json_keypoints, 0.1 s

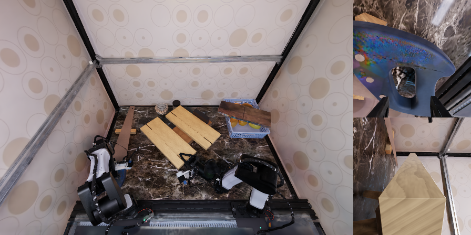R 236 47 140, 63 78 -1, 0 1 100, 19. L 152 427 84, -14 14 -98, -92 -40 7, 47. Camera -121 74 891, 65 0 -76, -1 -100 -1
{"right": {"points": [161.0, -46.0, 140.8, 236.3, 47.3, 120.6, 236.2, 47.6, 159.5]}, "left": {"points": [168.6, 410.5, 201.4, 121.3, 413.8, 86.3, 182.5, 440.3, 81.3]}}

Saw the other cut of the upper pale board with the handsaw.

{"right": {"points": [161.0, -46.0, 140.8, 236.3, 47.4, 130.1, 236.2, 47.5, 150.1]}, "left": {"points": [164.5, 408.9, 197.4, 112.0, 408.9, 84.5, 172.2, 435.5, 76.0]}}
